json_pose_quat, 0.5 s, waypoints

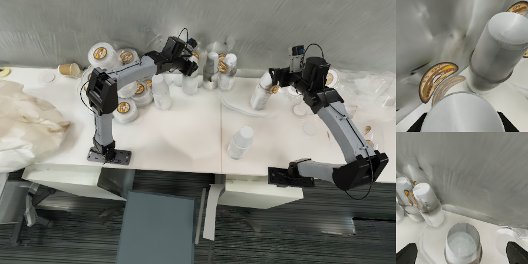R 360 -287 320, 84 34 -42, 37 -93 0, 91. L 448 95 194, 61 -45 -65, -60 -80 0, 66. Camera -272 -4 984, 42 3 -91, 11 -99 2
{"right": {"position": [0.360, -0.287, 0.320], "rotation": [0.103, -0.826, -0.160, -0.530], "gripper": 0.091}, "left": {"position": [0.448, 0.095, 0.194], "rotation": [0.131, 0.862, -0.285, 0.399], "gripper": 0.066}}

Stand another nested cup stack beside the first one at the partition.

{"right": {"position": [0.356, -0.288, 0.290], "rotation": [0.099, -0.846, -0.163, -0.498], "gripper": 0.092}, "left": {"position": [0.461, 0.097, 0.222], "rotation": [0.135, 0.849, -0.277, 0.429], "gripper": 0.040}}
